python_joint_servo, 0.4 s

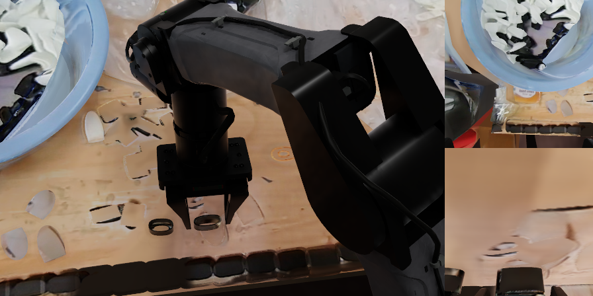R joints 31 125 90 -77 -11 29, 251 -34 27, -43 -2 -90, 1 -100 2, 45. L joints 13 77 98 -85 6 11, 274 282 310, 44 2 -90, 3 -100 -1, 92. Camera 2 3 699, 45 -9 -89, -11 -99 4
right.servo_j([0.542, 2.187, 1.577, -1.341, -0.191, 0.501])
right.gripper.move(0.045)
left.servo_j([0.232, 1.351, 1.718, -1.478, 0.098, 0.191])
left.gripper.move(0.092)

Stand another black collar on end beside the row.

right.servo_j([0.556, 1.765, 1.244, -0.648, 0.143, 0.370])
right.gripper.move(0.056)
